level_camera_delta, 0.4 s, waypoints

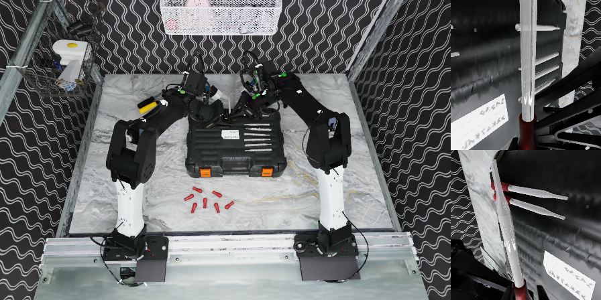R 42 798 576, -76 65 -8, 65 76 -4, 17. L 24 801 553, 77 64 7, 64 -77 -2, 10. Camera 944, 1 88 48, 100 -2 0

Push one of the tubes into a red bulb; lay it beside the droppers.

R538482516522489491499 L491492486509516514490
